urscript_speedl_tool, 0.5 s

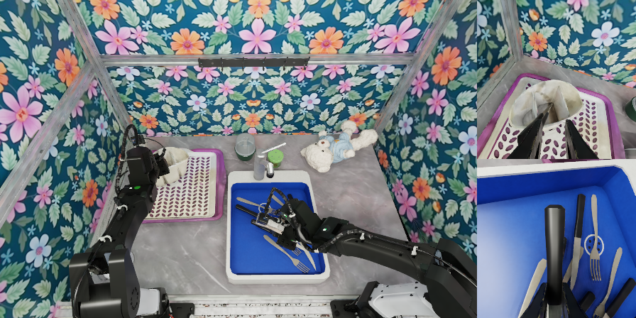R 112 802 343, -47 79 39, 33 -25 91, 15. L -292 672 545, -15 44 89, 96 -17 24, 24. Camera 892, -1 78 63, 100 1 0

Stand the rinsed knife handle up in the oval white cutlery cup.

speedl(in_tool([0.029, 0.044, 0.014, -0.12, 0.40, -0.31]), a=5) # right
rq_move(255) # right
speedl(in_tool([-0.046, 0.076, -0.104, -0.34, 0.05, 0.02]), a=5) # left
rq_move(187) # left
